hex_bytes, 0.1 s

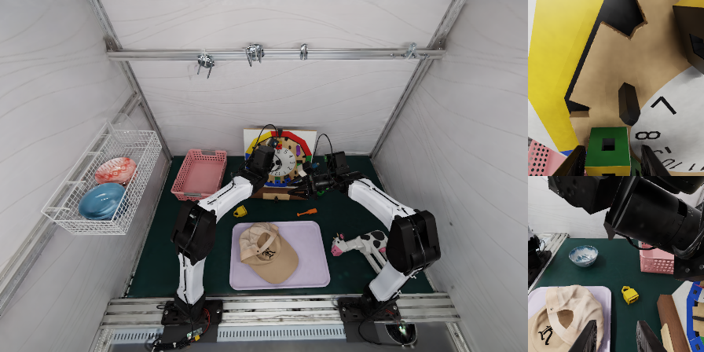R 99 630 468, -97 26 -2, -3 -1 100, 35. L -18 644 647, -4 39 92, 86 49 -17, 42. Camera 881, 0 77 64, 100 0 0

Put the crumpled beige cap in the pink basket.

8008008008008008009D07728417497987BD827854
